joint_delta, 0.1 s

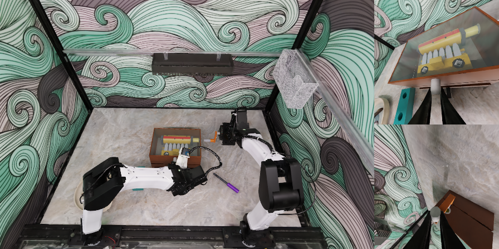R joints 7 92 63 -20 -14 97, 421 -218 156, 62 31 -72, -76 2 -65, 15. L joints -67 112 74 -38 -59 -45, 276 0 113, 83 21 -51, -2 -91 -41, 17. Camera -172 -52 900, 66 0 -75, 0 -100 1

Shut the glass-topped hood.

R500500500500500500485 L502518496525503482496
